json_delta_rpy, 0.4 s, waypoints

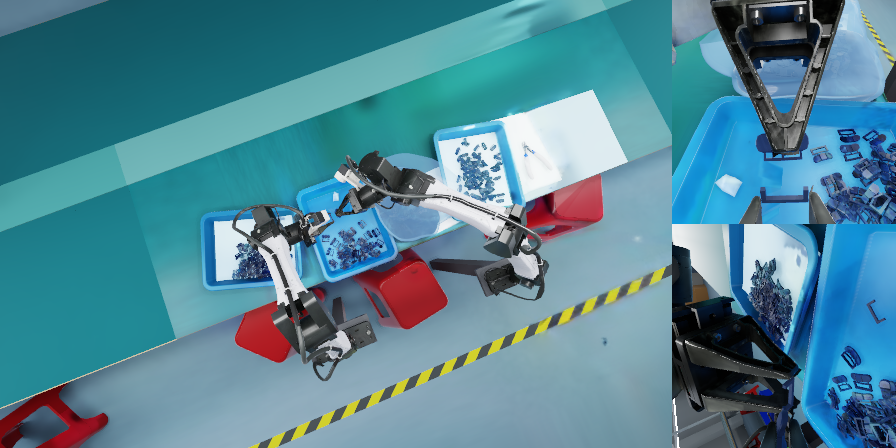R 385 173 160, -8 84 -53, 3 -53 -85, 5. L 382 214 137, 8 -91 -40, -100 -8 0, 24. Camera 278 230 971, 10 -4 -99, -36 -93 0

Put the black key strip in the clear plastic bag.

{"right": {"position": {"x": 2.9, "y": -91.3, "z": 44.3}, "rotation": {"roll": -3.3, "pitch": -0.7, "yaw": -0.9}, "grip": 0.00}, "left": {"position": {"x": 12.7, "y": -7.0, "z": -18.4}, "rotation": {"roll": 21.6, "pitch": 7.4, "yaw": 13.8}, "grip": 0.10}}
